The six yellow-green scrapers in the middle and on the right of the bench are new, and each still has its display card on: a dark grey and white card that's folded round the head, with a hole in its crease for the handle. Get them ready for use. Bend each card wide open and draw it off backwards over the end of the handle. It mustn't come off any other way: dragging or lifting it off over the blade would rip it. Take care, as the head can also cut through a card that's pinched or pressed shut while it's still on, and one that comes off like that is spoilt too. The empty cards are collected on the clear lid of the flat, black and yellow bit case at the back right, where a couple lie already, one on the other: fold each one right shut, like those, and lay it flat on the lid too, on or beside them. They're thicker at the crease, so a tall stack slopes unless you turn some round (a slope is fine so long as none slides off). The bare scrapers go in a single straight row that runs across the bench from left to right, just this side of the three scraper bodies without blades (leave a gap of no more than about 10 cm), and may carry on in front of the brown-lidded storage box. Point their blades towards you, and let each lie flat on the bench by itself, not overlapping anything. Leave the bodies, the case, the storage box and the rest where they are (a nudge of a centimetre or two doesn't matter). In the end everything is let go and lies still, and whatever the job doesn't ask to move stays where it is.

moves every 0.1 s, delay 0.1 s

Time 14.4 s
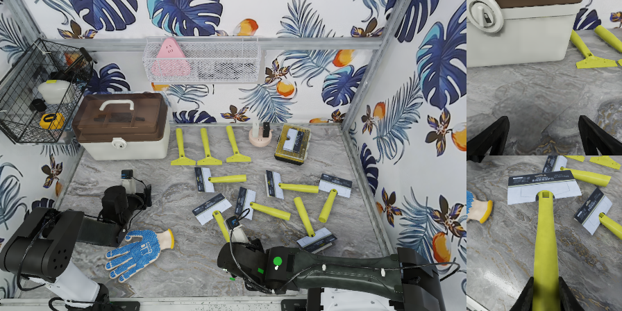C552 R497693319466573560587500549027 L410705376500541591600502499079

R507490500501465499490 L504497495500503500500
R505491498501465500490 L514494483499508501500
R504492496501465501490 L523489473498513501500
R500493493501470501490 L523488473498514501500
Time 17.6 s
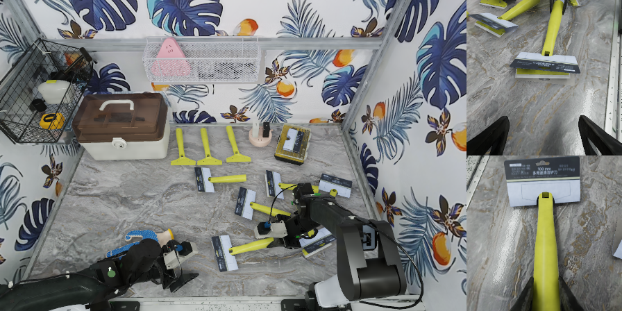C552 R522711327438578490482498598027 L464708310573560533541500409079

R494507496 L504498498
R495509496 L503498499
R496509497 L502499500
R498507497
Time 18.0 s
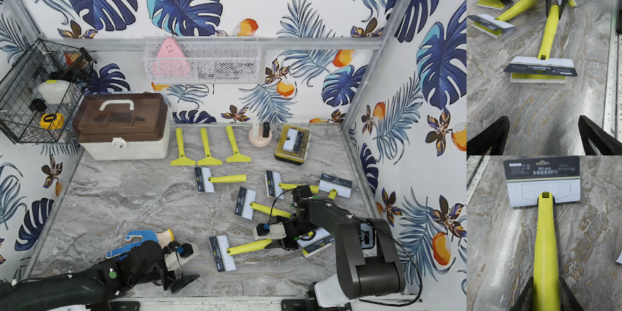C552 R520713327435575490482497598027 L465708310573559533540501409079

R499505497
R500504497498500497490
R501504497498500497490
R502504497498500497490
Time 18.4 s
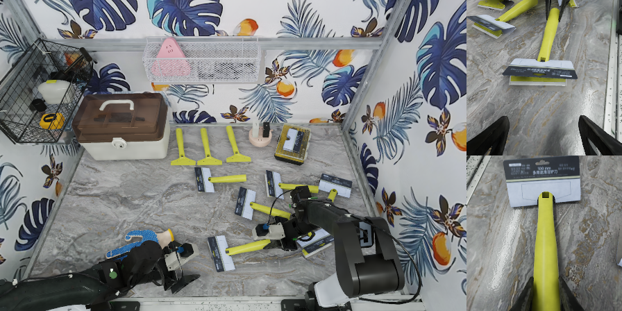C552 R519713327434575490482497598027 L465708310574559533541501409079

R502504497498500497490
R502504497498500497490
R502504497498500497490
R502504497498500497490
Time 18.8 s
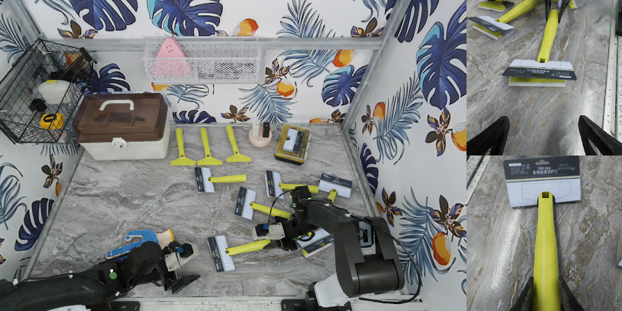C552 R519713327434575490482497598027 L466708310574558533541501409079

R501504497498500497490
R501503497
R502503498
R502503498
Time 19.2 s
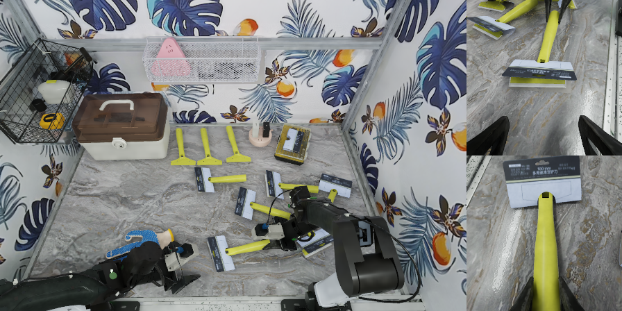C552 R519714326434575489482499598027 L466708310574558534541501409079

R502503498
R502502498
R502502498
R502502498
R502502498
R502502498
R502502498
R503502498
R503502498
R503502498
R503502498
R503502498
R502502499 L504504503499502500500
R502502499 L509509507499504500500
R501502500 L518513514500507499500
R501502500 L527512519501510497500
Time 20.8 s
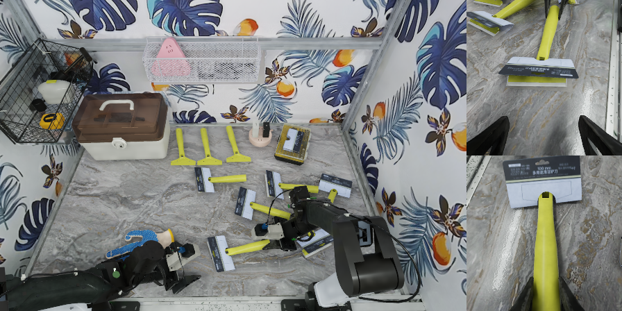C552 R519714326435575489482499598027 L466714311572563530540499408079

R501502500 L535499519504510494500
R501502500 L538492517504508492500
L532490510503506494500
R501502501 L529488508502504495500
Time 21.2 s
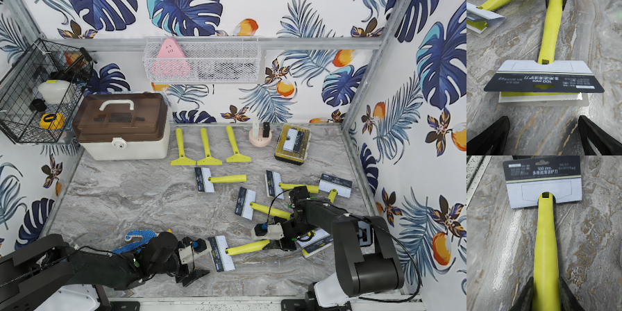C552 R519714326435575489482499598027 L473717316574562527535499406078

R501502501 L526482507502503496500
R501502501 L523478506501503497500
R501502501 L523478507
R501502501 L524480507
